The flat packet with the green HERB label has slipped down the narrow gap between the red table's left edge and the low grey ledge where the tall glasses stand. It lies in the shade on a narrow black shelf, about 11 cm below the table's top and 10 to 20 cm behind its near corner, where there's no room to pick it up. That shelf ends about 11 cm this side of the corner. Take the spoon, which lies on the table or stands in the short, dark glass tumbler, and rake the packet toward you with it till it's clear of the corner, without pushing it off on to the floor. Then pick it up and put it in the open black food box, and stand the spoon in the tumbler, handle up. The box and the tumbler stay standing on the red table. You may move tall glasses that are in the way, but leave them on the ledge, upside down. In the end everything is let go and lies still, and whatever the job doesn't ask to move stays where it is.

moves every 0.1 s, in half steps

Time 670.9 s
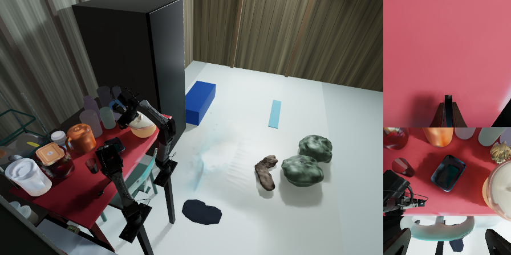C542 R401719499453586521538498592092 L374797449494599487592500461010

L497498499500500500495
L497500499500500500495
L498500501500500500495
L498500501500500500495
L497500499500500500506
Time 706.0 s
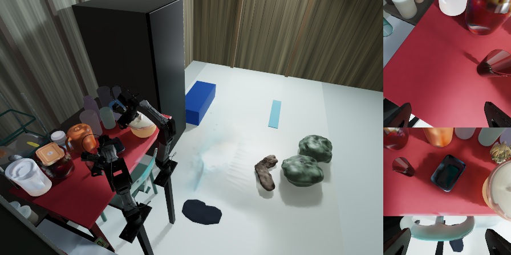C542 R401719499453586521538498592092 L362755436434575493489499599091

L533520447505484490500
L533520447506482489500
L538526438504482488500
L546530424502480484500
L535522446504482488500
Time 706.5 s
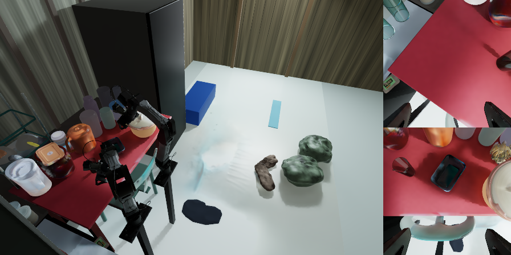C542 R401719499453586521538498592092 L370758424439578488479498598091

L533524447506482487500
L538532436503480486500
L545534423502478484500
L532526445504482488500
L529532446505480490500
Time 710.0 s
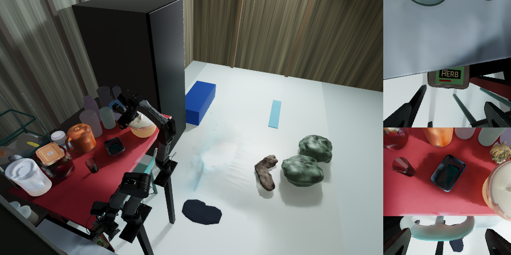C542 R401719499453586521538498592092 L384808365464587467415484551091

L514514503503502492500
L514514503503502492500
L510512503502502495500
L505506502
L503504501
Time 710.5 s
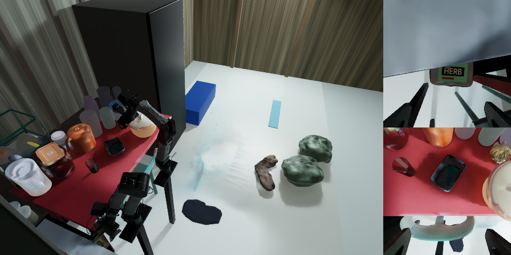C542 R401719499453586521538498592092 L385809365466588468415486551091

hold
hold
hold
hold
L493516494
L486532486
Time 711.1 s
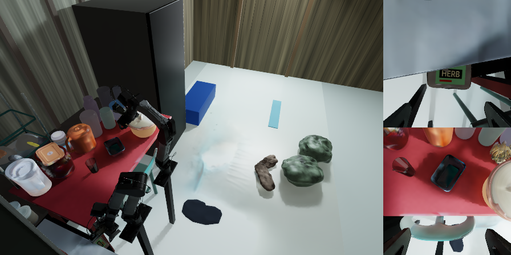C542 R401719499453586521538498592092 L383811364464587468415484551091

L492546484
L497550486501504491500
L499544492501504491500
L498536494502504493500
L494526496
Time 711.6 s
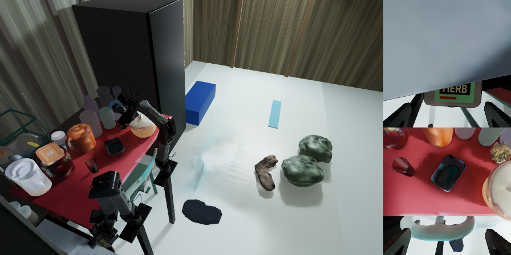C542 R401719499453586521538498592092 L381819361466588468415485550091

L492522497
L485512501
L480506503
L470500505
L467500504
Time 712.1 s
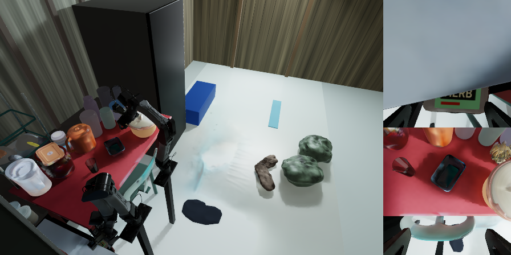C542 R401719499453586521538498592092 L381822361468589469415487551091

L471506503
L476510499
L480508497
L479508495
L481510495
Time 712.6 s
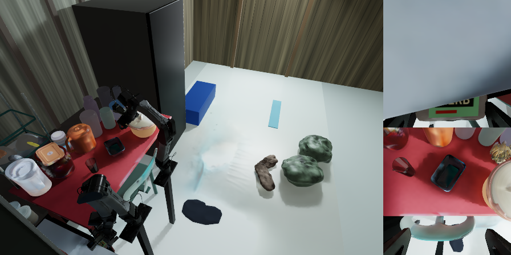C542 R401719499453586521538498592092 L379824361467589469415486551091

L483508496
L486504497
L484500498
L482500498
L482500498
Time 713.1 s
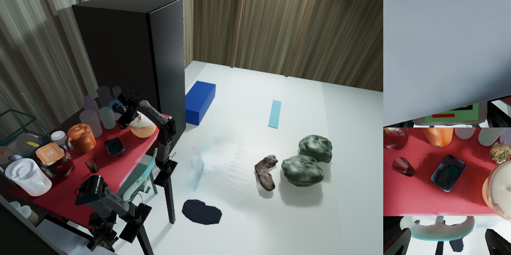C542 R401719499453586521538498592092 L379825361468589469415487551091

L484498498499502503495
L487498499499500503495
L491498499499500503490
L496498500501500502490
L498500501500500500490
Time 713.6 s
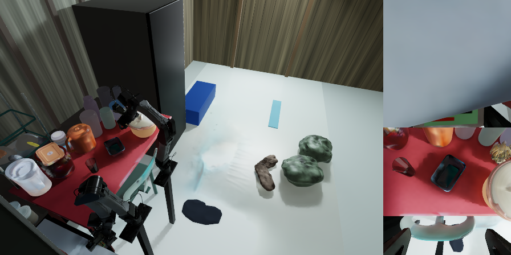C542 R401719499453586521538498592092 L378825360467589468415487551081

L494498502501500502490
L494498502501502502495
L496498500501500502495
L496498501501500502495
L494498502501502502505
L496498501
L496498501
L496498501
L496498500
L496498500
hold
L496498500
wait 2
R520500512500508500500 L501494513
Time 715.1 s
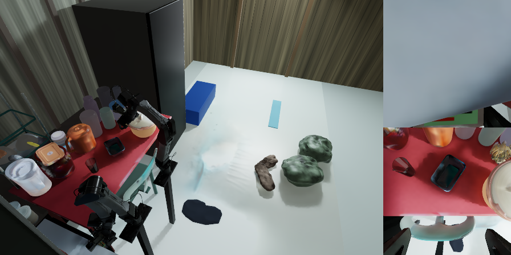C542 R401719499453586521538498592092 L378825360467589468415487551080

R538500522500518500500 L505488524
R560500535500528500500 L512486536
R576502537500532500500 L515488546
R564502527500526500500 L513492538504494505500
R553504520499522498500 L514476535507494502500
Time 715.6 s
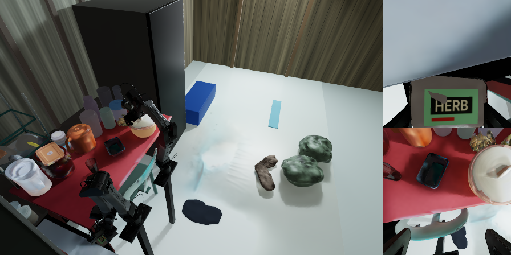C542 R412718507457585530555498584092 L379823368465589469418487556081

R548506520497520499500 L526460529502496493500
R535508514497514497500 L515434518499500496500
R520508503497506499500 L498418507496504500500
R509506495 L491432499496502501500
R506506493 L489432500495508498500
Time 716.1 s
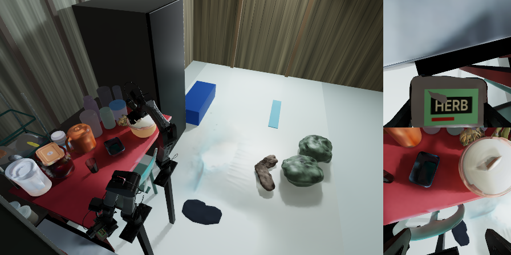C542 R416719509460586533561498579092 L381810371469591472419491558081

R506504493 L503430501494512490500
R506504493 L500438500493512494500
R504502494 L493434509495512498500
R500502496 L504432516496514489500
L502438516496512491500
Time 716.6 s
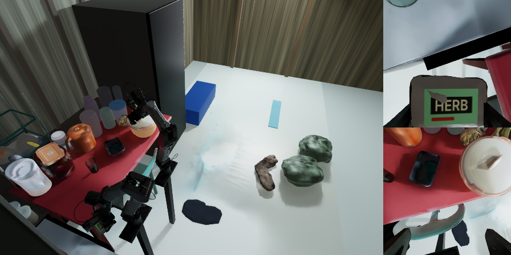C542 R417719509460586533561498579092 L382796374473593473425497566081

L498446535499510498500
L510458554502508495500
L515460561505504496500
L513466566506496500500
L513474572508494499500
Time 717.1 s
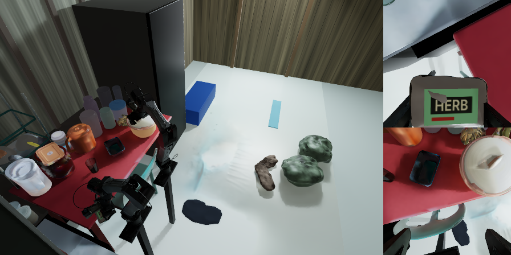C542 R417719509460586532561498579092 L383786387472594481434496575081

L515478573508490499500
L514488546504488499500
L514488546504486499500
L518486553503490497500
L518482570506492498500
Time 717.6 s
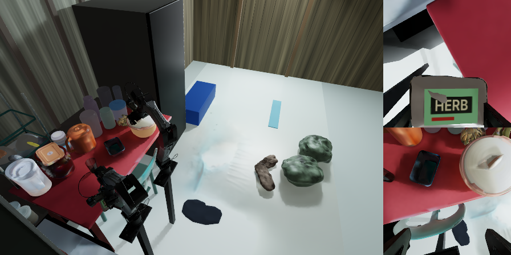C542 R417719509460586532561498579092 L385783402472595488436491576081

L512486547504490499500
L513488544503488497500
L516486552502492495500
L518482570503494497500
L514490546501492497500
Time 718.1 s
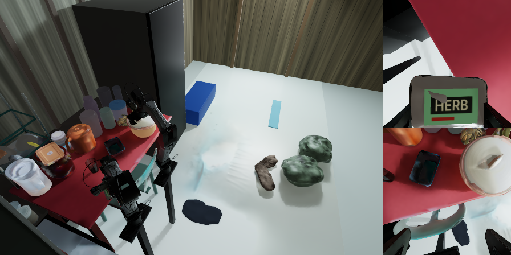C542 R417719509460586532561498579092 L387779417473596495437486576080

L513490544501492497500
L514488553501494497500
L516484569503496497500
L513492544499494498500
L508494544499494498500
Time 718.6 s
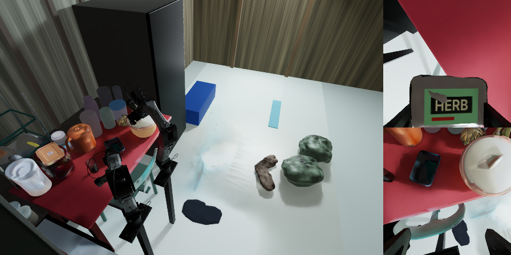C542 R417719509460586532561498579092 L389775430474596502438482576080

L506494554501496497500
L506490571503498497500
L505496547
L502498551499496498500
L498498561502498499500
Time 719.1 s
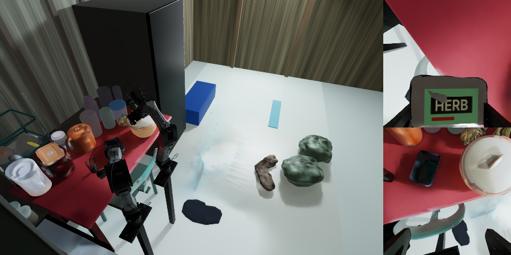C542 R417719509460586532561498579092 L390772443475597507439479577080

L497496576504500499500
L498500550
L494502552501498497500
L490504562502500499500
L485504579504500499500
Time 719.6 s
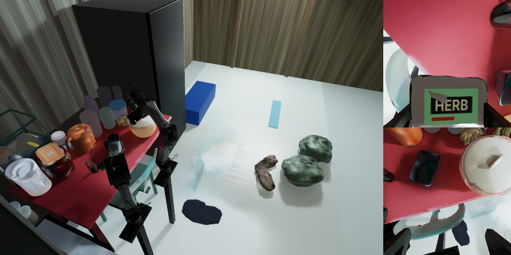C542 R417719509460586532561498579092 L387770458476596514441474577080

L492508552
L488510552501500497500
L483510560501502497500
L476510576504504499500
L485514549
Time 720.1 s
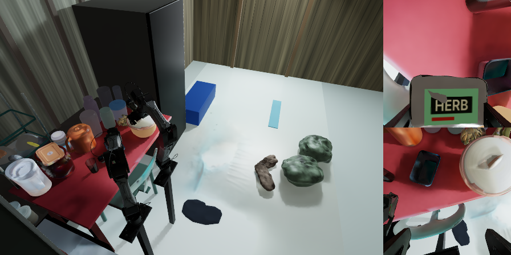C542 R417719509460586532561498579092 L383769472477595521443469576080

L479516547499502498500
L472514556499502498500
L465518569501504497500
L476524544
L473524541497502497500
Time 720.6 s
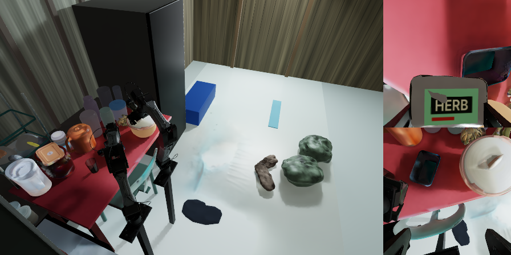C542 R417719509460586532561498579092 L379768485478594527446465577080

L464520552499502498500
L459520565502502499500
L471528537
L475530535496500495500
L472526539496502495500
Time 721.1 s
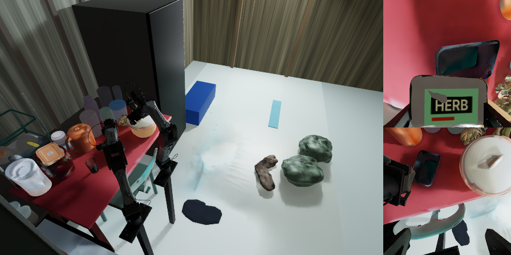C542 R417719509460586532561498579092 L373767498479592534448460576080

L468526545499502496500
L474532533
L480532521494500496500
L484532515494498496500
L485530510492498497500
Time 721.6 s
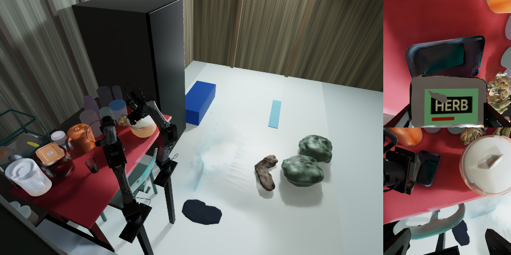C542 R417719509460586532561498579092 L369767507480590538450457575080

L484532508492498497500
L486534508493498498500
L487536505492498497500
L486536503490498497500
L486534503490498497500
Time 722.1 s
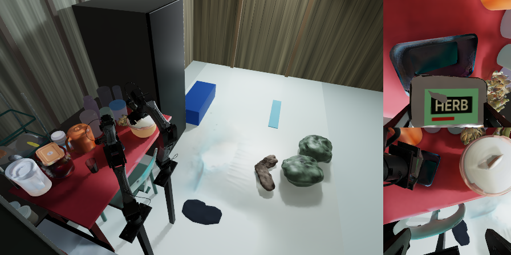C542 R417719509460586532561498579092 L367766511481589540451456575080

L489536498490496497500
L492536495490496497500
L492536490490496497500
L494536490490496495500
L494536490490496495500
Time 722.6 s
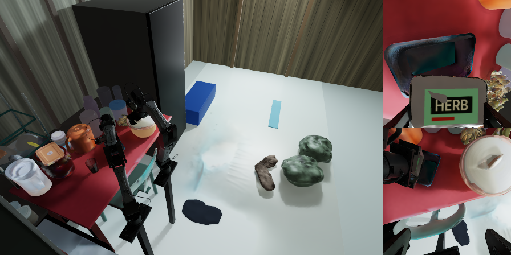C542 R417719509460586532561498579092 L367767512481589540451456575080

L494536490490496497500
L494532490490496497500
L496520491493496498500
L498512494
L496502500
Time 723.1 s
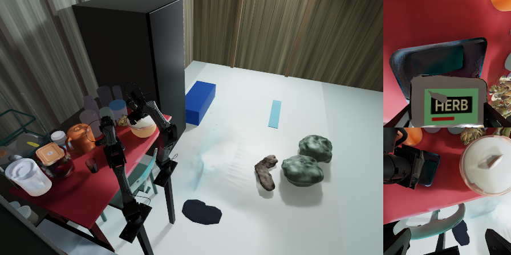C542 R417719509460586532561498579092 L367771510483592536449460576080

L496498500
L497496499
hold
hold
hold
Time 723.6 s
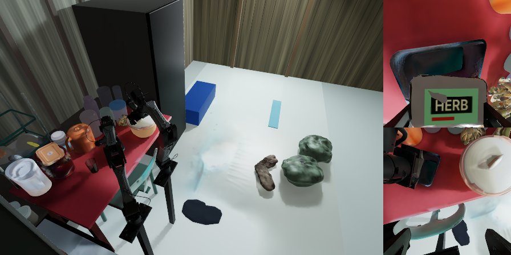C542 R417719509460586532561498579092 L366771510481591536449460576080

hold
L497520508499500498500
L492544514500500494500
L490566519497500493500
L490572519497500493500
L495560521500502494500
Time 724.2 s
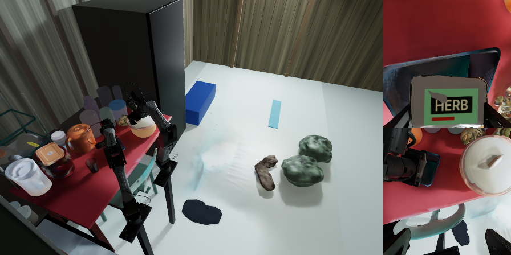C542 R417719509460586532561498579092 L364781512483593533447463577080

L500530517505502496500
L501518519507502497500
L501518515505502496500
L505530509500502494500
L504534509500502494500
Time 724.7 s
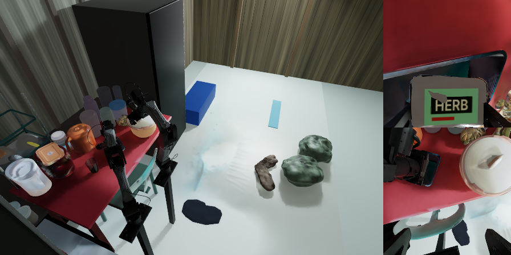C542 R417719509460586532561498579092 L363785515482592534447462576080

L505528509500502496500
L504518509
L502514512
L502522512
L502524512
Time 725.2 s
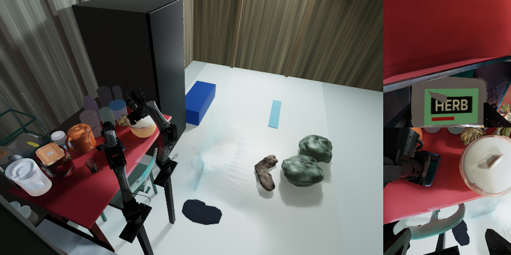C542 R417719509460586532561498579092 L363789515483593534447462576080

L504518511
L504508509
L504502509
L505502509
L505504507
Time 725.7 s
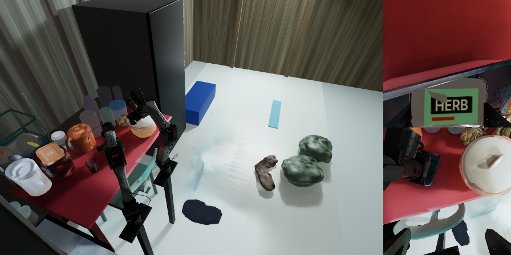C542 R417719509460586532561498579092 L362790516483593534447462576080

L505504507
L507504506
L505506502
L504506500
hold
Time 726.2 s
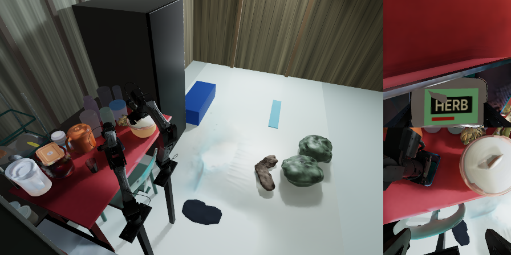C542 R417719509460586532561498579092 L363790517484592535447462576080

hold
hold
hold
L501502497499500498514
L501502497499500498509
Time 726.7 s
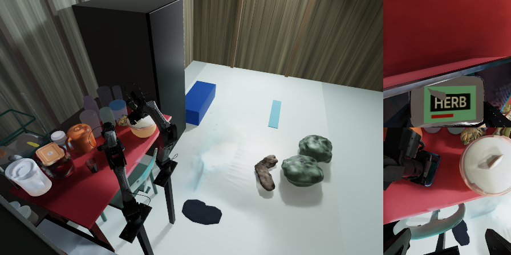C542 R417719509460586532561498579092 L363790517484592536447462576087

hold
hold
hold
hold
L503480490
L506458483
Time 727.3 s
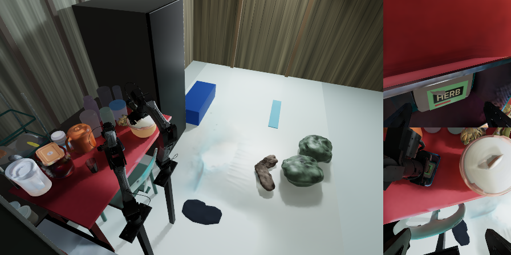C542 R417719509460586532561498579092 L363790516485593535447463576089

L510432475
L510402470
L511368468506500504500
L512346463511500506500
L515338456512500508500
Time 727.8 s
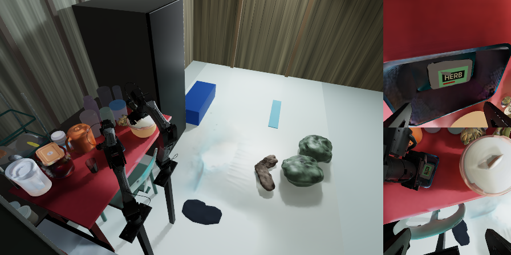C542 R417719509460586532561498579092 L367778509487594531446467578089

L519340443511500506500
L518364446508500505500
L514386454508500505500
L508426471506502504500
L506454483
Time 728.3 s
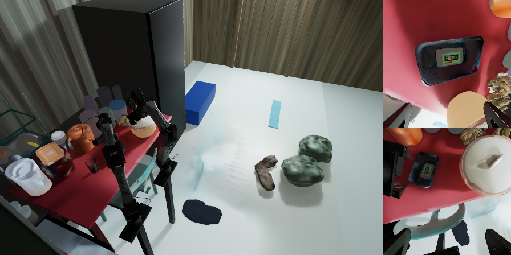C542 R417719509460586532561498579092 L370760501486593534446464576089

L502468489
L503468490
L503468490
L503468490
L502468493
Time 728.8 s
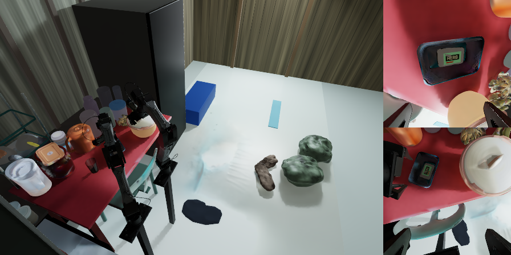C542 R417719509460586532561498579092 L370759501486593534447464577089

L500472496
L499484498
hold
hold
hold
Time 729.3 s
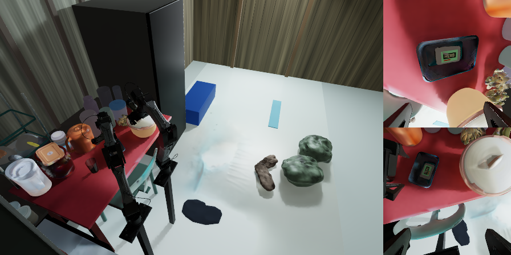C542 R417719509460586532561498579092 L370755500485592535448462576089

hold
hold
hold
hold
hold
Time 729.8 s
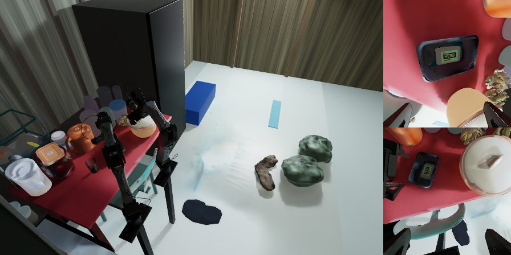C542 R417719509460586532561498579092 L370755500485592535448462576089

hold
hold
hold
hold
hold
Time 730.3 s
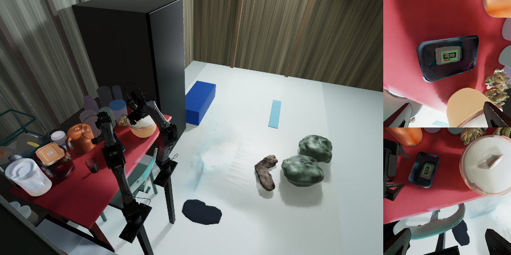C542 R417719509460586532561498579092 L370755500485592535448462576089

done
